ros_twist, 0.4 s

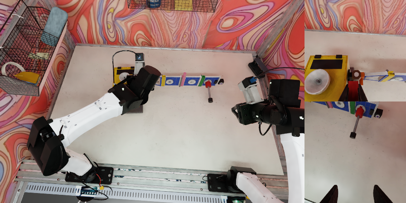R 232 -276 250, 53 19 -83, 33 -94 0, 46. L 376 102 240, 88 8 -48, 10 -100 0, 12. Camera -87 24 853, 48 3 -88, 6 -100 0

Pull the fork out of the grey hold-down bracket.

right_twist: {linear: {x: 0.001, y: 0.000, z: 0.000}, angular: {x: 0.00, y: 0.00, z: 0.00}}
right_gripper: {position: 0.046}
left_twist: {linear: {x: 0.000, y: -0.001, z: 0.000}, angular: {x: 0.00, y: 0.00, z: 0.00}}
left_gripper: {position: 0.007}
